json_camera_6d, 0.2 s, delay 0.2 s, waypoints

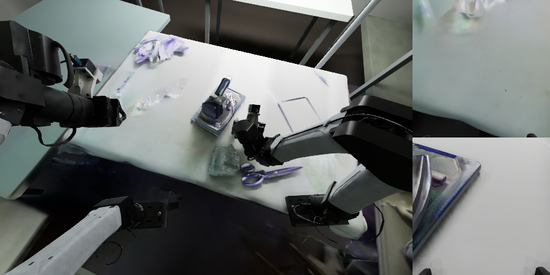R 174 -70 628, 10 -60 79, 99 11 -4, 78. L -267 -58 397, -3 -1 100, 100 -4 3, 70. Camera 562, 2 -39 -92
{"right": {"position": [0.174, -0.070, 0.628], "rotation": [0.065, -0.791, -0.608, 0.993, 0.110, -0.037], "gripper": 0.078}, "left": {"position": [-0.267, -0.058, 0.397], "rotation": [-0.036, -0.999, -0.016, 0.999, -0.037, 0.034], "gripper": 0.070}}

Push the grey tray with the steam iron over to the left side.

{"right": {"position": [0.168, -0.087, 0.633], "rotation": [0.109, -0.785, -0.610, 0.980, 0.189, -0.069], "gripper": 0.080}, "left": {"position": [-0.266, -0.058, 0.397], "rotation": [-0.023, -1.000, -0.013, 0.999, -0.023, 0.034], "gripper": 0.070}}
